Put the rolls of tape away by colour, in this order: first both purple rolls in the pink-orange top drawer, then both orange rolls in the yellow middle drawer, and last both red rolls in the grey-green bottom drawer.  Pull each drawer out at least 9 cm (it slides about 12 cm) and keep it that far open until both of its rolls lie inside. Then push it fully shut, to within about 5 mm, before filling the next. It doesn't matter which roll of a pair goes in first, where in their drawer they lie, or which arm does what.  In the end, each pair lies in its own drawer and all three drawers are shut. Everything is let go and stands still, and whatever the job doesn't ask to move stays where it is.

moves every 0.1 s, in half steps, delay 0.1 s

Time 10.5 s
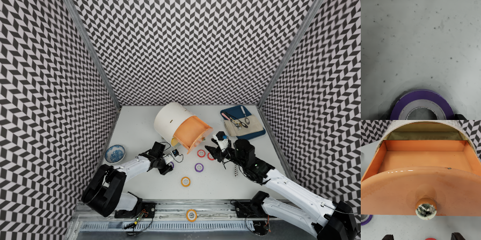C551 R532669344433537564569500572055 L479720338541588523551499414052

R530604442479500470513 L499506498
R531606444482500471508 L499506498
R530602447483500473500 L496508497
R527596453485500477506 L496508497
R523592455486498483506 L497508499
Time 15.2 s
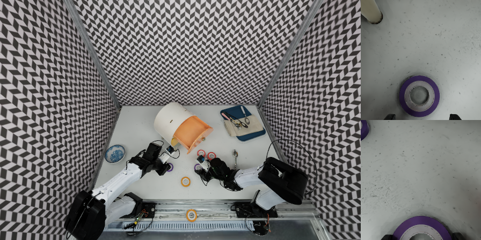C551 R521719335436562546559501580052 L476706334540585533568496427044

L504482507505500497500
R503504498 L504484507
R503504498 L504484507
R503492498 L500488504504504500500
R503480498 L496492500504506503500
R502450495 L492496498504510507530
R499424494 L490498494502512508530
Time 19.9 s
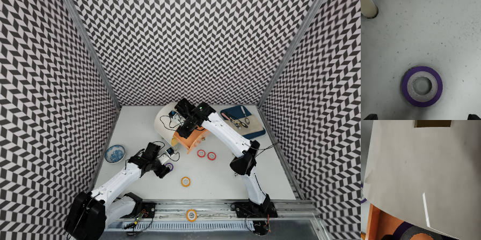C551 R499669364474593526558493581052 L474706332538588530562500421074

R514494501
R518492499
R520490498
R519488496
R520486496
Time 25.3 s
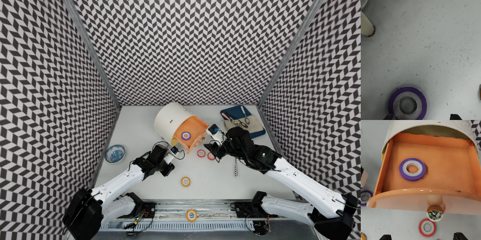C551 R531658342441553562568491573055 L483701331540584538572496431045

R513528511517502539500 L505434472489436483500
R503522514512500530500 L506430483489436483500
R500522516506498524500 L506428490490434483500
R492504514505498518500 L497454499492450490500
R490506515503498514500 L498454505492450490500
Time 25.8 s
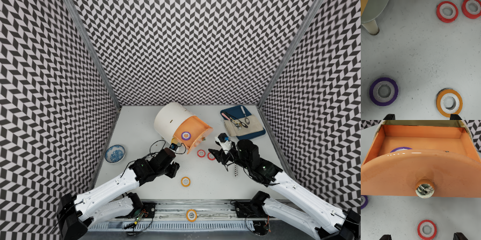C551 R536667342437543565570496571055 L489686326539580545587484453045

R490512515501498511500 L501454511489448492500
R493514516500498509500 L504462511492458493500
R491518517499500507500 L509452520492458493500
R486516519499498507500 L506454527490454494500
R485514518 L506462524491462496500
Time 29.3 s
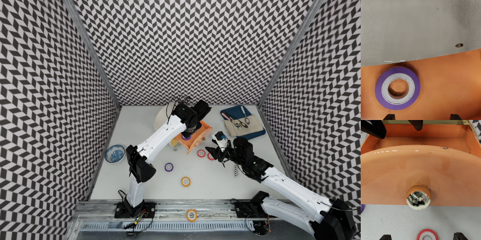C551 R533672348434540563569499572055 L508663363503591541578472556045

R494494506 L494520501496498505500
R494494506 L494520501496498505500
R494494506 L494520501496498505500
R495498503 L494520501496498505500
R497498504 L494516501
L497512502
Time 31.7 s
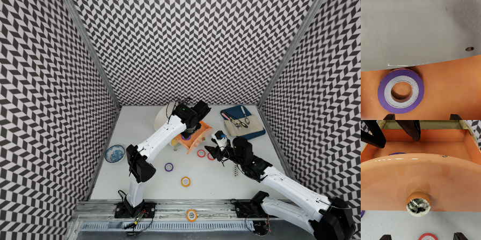C551 R532671349434539564569500572055 L507664364502592540579474556045

R495506491496502497500 L442438466503532505511
R492510482495502496500 L423432460505536504511
R484522463492506490500 L410452458506538506513
R485536449490512485500 L411476463505540509508
R482542439487518480500 L418502468503542510512
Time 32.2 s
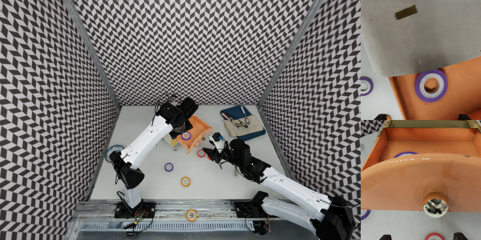C551 R527672343433541562568499573055 L491656357505592540588477542063

R488548441486524478500 L428510478504544507508
R488552450485528477505 L435514481506544503508
R486552458485532474505 L437512482507544501500
R479550466485534474509 L440514478509544500500
R476546470486532476506 L441514480511544499500
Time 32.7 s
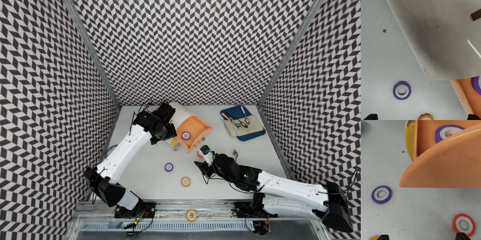C551 R517678330441552562571497570061 L475661352508593537595482526074

R473544476486532478509 L444518478511544499500
R469542478486528478506 L444520478510544497500
R465542483484524479506 L446520477511544496500
R462542485484520479500 L447520475511544496500
R460542490481516478500 L451518474511542496500
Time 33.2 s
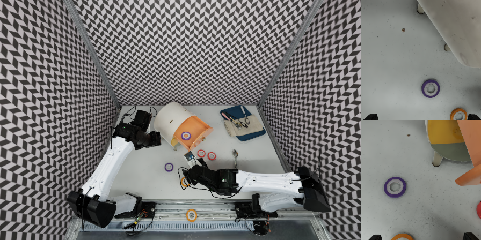C551 R502684323455564562579496562073 L456668345515592536598481508074

R456542490481512478500 L456516474511542496500
R455544498478508478500 L464512477511540496500
R452546497476504477500 L471510477511540496500
R454550503473500476500 L479506479511536496500
R455554509471496477500 L484504479509534495500
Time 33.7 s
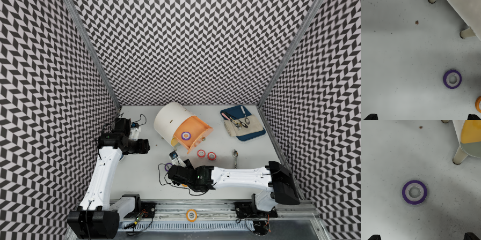C551 R486688322461574555581498559073 L445672340521591536598480493074

R464558518470496475500 L488504479507530496500
R472562527470496475500 L491502480506526494500
R486564528473496476500 L496502481504524495500
R497564524475494475500 L499500482504522495500
R513554511482494476500 L507498487504518495500
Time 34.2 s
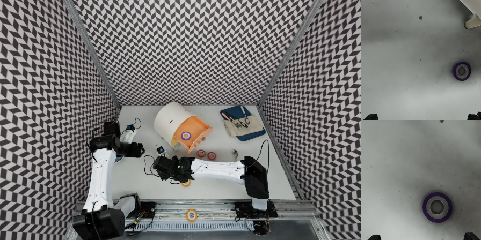C551 R474694328465583544580503559073 L439673338525590536596480483074

R518550508486494478500 L508498489504514495500
R524552505486494478500 L508498489504514495500
R524546507489494481500 L509498491503510496500
R526548510490496483500 L509496491502510495500
R527546508493496483500 L511496491502508495500
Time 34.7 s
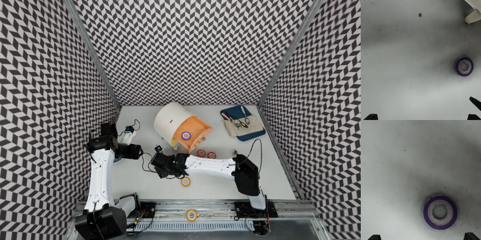C551 R473699329467586539580503560073 L438673337526590535596480480074

R526548506494496485500 L510496492502508495500
R525550504494496485500 L510496494503508494500
R526550506494498485500 L511496496503508494500
R526554506494498485500 L511496496503506494500
R529554507494498485500 L511496496502506495500
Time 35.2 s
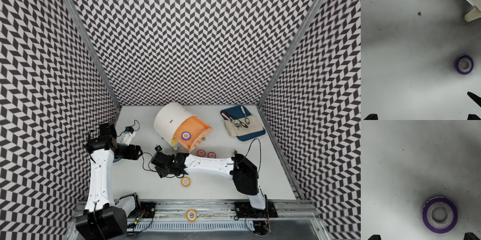C551 R473701330467586538579503561073 L438673336527590535595480478074

R528552505496498484500 L511496496502506495500
R530548504496498484500 L511496496502506495500
R529544502497496486500 L511496496502506495500
R529542502497496486500 L512496498502504495500
R531540503496498484500 L512496498502504495500
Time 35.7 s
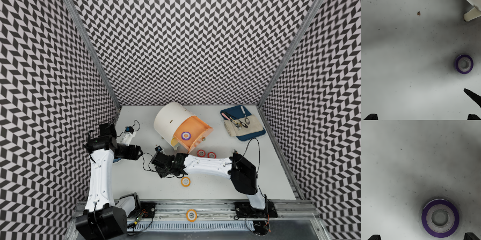C551 R473703331468586538579503561073 L438673336527590535595480478074

R529536502495498487500 L512496498502504495500
R529536502495498487500 L511496499502504495500
R529536502495498487500 L512496498502504495500
R530536504494498485500 L512496498502504495500
R531536503496498484500 L512496498502504495500
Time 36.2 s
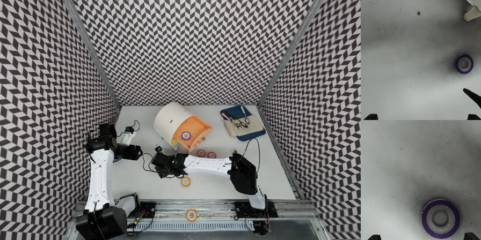C551 R473704331467587538579503561073 L438673336527590535595480478074

R529532502497498486500 L512496498502504495500
R526530497495498487500 L512496498502504495500
R524528498495498487500 L510496497503504496500
R521526497496498489500 L508496498
R521526497496498489500 L505498497
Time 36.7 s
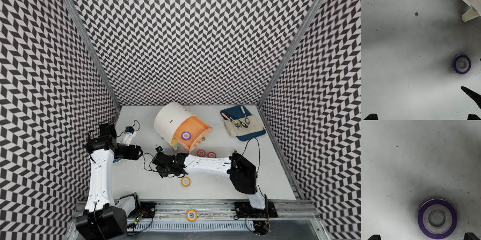C551 R474704331468587538579502561073 L439673336529589535595478477074

R522526499496498489500 L503498498
R522526499496498489500
R522526499496498489500
R522526499496498489500
R522526499496498489500
R521522497496498489500
R517518497497500490500
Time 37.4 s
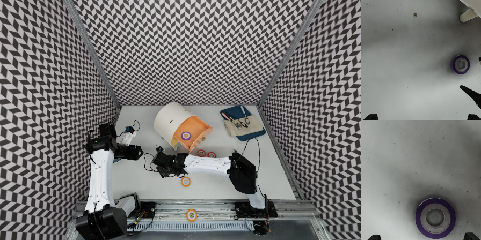C551 R475706332470588537579501562073 L439673336529589535595478477074

R511510496499500494500
R507506496
R505504497
R503502498
R503502498
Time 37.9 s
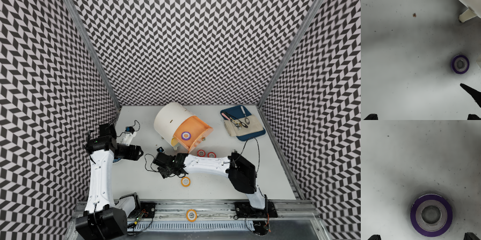C551 R476707331472589536579500562073 L439673336529589535595478476074

R503502498
R504510500
R504520503
R508538510
R505552518
R502552520
R494542517
R486526512503498505500
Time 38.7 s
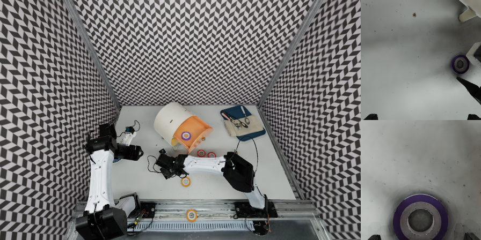C551 R479716333475590535579498561073 L439673336529589535595478476074

R484516509501498506500
R488512507501500506500
R492512507
R496512505
R497514502
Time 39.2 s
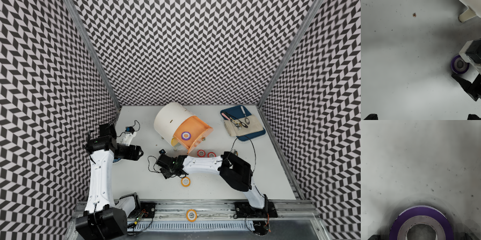C551 R477719335473589536579499562073 L439673336529589535595478476074

R500514500500500500471
R502514499500500500471
R504514500501500497484
R506514499501500497492
R506514499500500496492
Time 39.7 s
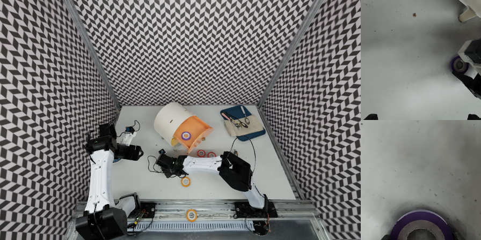C551 R476720335471589536579500562052 L439673336529589535595478476074

R506514499500500496492
R506502499
R506490499
R503456498501500497490
R500424496502502499490
R489380492509504504490
R478344489516504512490
R483318491521506518490
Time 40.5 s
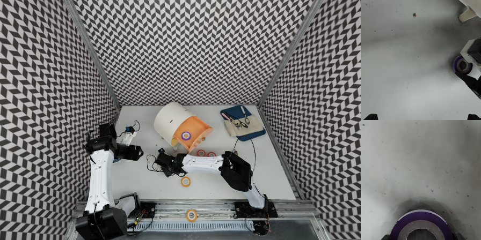C551 R476712335474589536579498562052 L439673336529589535595478476074

R490352490518504515490
R502356492518506515490
R517358502518506513490
R528342505519506514490
R538328515519504517490
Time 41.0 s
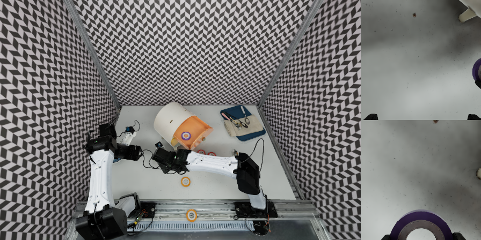C551 R475693334469585543579498561052 L439673336529589535595478476074

R530360513515502515490
R539372522513500511490
R549396530510500506490
R559400540508500502490
R563396543505496504490
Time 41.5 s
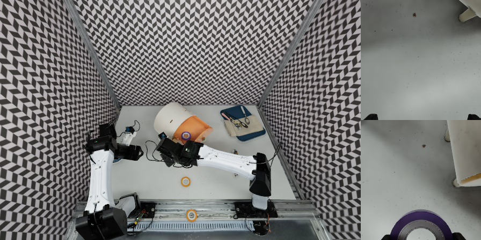C551 R481674337465581547579498561052 L439673336529589535595478476074

R559396540502492508490
R561406539498490505490
R564418540495488503490
R560426538494486501490
R560438538491484500490
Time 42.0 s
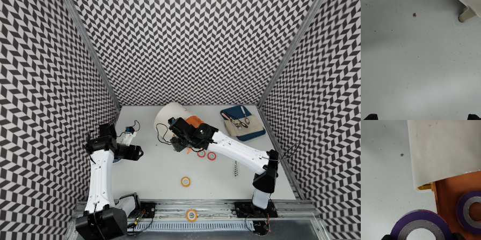C551 R493662349465582546579499562052 L439673336529589535595478476074

R560448538487482498490
R555460538486482496490
R553478542485480494490
R552494540482478492490
R548498537482480492490
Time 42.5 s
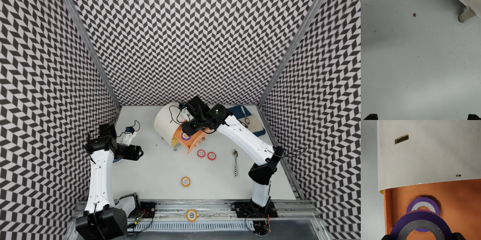C551 R506654364464586538575502566052 L439673336529589535595478476074

R542496534483480494490
R539498524485482494490
R532504516486482496490
R529508511489486497490
R518504499490488499490
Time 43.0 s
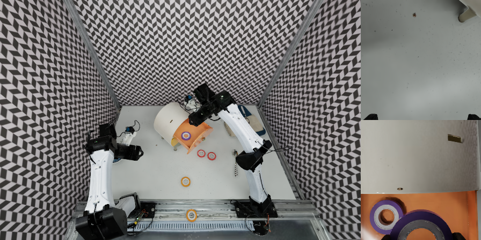C551 R514655374465589530571504570052 L439673336529589535595478476074

R506508494493490499490
R498510492496492500490
R497510490497494502490
R494500494500496504490
R490476499509498511490
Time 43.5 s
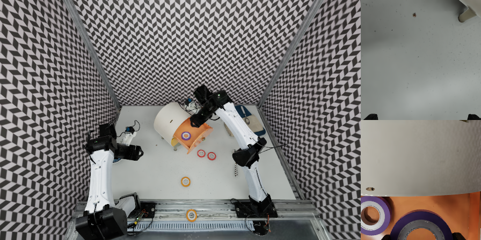C551 R516665375470593520569507572052 L439673336529589535595478476074

R489460501512498514490
R490458499512498514490
R490462499512498514490
R492468498510498510490
R492464498510498510490
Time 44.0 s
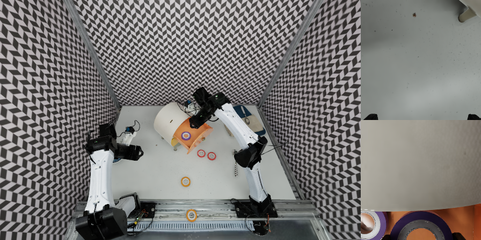C551 R515666376469593521569507572052 L439673336529589535595478476074

R490460499511498512490
R493460495510498510490
R494462494508498510490
R494456494510498510490
R496456493510498510490
